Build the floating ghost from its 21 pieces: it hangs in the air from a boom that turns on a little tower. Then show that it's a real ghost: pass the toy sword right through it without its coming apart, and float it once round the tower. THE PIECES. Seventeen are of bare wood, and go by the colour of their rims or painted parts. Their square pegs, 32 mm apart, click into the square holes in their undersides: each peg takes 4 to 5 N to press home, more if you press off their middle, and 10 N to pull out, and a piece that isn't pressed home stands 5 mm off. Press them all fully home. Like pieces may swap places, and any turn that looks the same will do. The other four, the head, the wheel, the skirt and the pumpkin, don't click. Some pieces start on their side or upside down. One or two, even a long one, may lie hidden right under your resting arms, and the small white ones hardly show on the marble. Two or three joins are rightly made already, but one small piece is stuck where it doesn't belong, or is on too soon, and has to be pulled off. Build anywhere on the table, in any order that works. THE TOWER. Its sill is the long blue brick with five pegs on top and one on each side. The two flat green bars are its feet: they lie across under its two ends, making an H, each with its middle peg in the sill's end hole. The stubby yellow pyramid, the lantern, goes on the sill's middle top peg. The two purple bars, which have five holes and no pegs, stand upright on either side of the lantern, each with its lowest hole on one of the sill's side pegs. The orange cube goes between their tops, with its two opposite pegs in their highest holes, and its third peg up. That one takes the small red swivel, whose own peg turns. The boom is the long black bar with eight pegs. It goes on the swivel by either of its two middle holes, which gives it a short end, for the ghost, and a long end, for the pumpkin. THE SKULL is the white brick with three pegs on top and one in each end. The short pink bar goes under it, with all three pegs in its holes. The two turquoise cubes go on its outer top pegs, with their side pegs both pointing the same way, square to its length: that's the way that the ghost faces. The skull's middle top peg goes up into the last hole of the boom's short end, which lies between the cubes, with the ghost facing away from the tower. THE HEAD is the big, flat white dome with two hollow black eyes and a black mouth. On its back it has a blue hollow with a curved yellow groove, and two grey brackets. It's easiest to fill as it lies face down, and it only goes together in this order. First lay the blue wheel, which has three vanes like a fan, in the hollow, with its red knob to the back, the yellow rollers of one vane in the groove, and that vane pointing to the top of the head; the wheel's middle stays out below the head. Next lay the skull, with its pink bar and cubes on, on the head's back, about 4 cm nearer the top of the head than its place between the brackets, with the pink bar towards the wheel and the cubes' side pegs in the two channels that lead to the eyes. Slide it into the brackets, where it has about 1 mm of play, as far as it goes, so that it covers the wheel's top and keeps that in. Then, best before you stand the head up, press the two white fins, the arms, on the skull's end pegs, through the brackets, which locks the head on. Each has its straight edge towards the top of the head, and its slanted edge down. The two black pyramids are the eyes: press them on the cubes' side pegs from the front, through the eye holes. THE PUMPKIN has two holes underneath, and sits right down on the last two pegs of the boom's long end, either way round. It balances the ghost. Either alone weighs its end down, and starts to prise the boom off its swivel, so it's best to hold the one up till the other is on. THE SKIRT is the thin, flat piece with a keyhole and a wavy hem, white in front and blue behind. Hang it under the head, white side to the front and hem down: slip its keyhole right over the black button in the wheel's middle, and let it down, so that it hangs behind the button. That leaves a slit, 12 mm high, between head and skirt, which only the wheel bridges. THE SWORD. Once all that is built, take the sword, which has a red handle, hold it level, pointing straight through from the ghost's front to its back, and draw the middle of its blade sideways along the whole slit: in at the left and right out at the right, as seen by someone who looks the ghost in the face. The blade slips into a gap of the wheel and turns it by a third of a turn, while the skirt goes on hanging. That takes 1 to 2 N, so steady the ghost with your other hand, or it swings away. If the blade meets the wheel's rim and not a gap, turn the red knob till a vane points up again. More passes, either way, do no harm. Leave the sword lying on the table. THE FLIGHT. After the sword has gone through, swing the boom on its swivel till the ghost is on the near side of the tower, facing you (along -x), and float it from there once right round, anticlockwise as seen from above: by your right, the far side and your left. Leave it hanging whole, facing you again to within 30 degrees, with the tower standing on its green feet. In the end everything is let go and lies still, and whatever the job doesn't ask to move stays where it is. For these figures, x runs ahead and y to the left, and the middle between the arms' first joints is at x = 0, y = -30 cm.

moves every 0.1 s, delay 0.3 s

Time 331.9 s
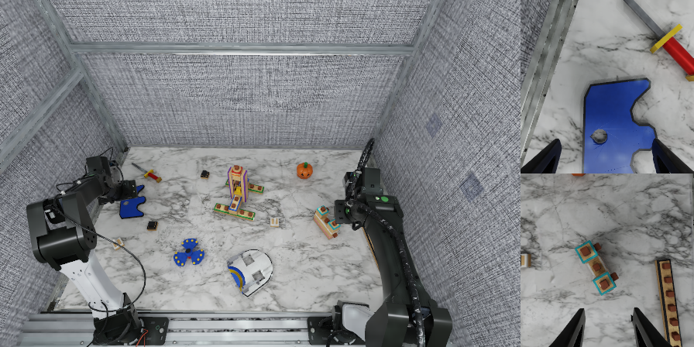C550 R566677355501588547600499500044 L369707393487587548596500527084

L499503513
L499499514503501501500
L499497514504501501500
L499498514504501501500
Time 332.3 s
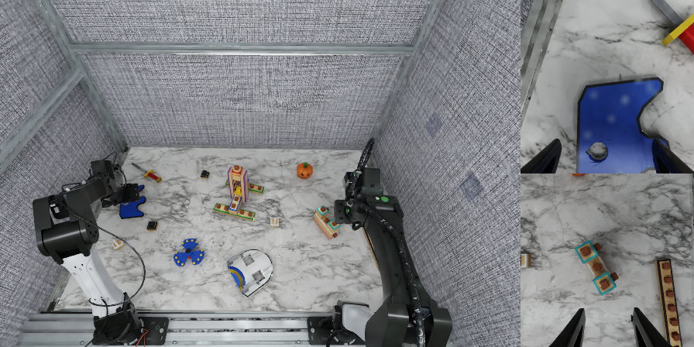C550 R566677355501588547600499500044 L369714394488588546596500527084

L499500513503501501500
L500500512
L500501511
L500502510
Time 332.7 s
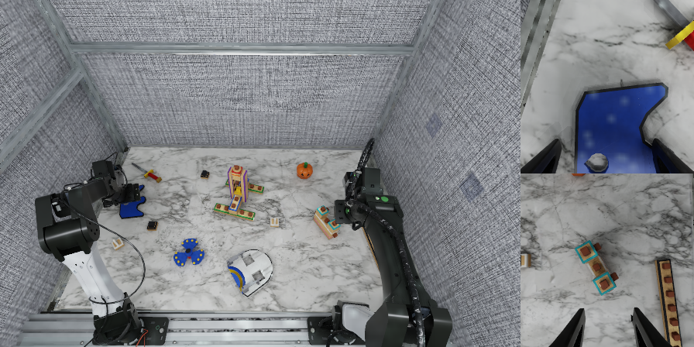C550 R566677355501588547600499500044 L368716396487588546596500527084

L500500508
L501498507
L501498505
L501498505
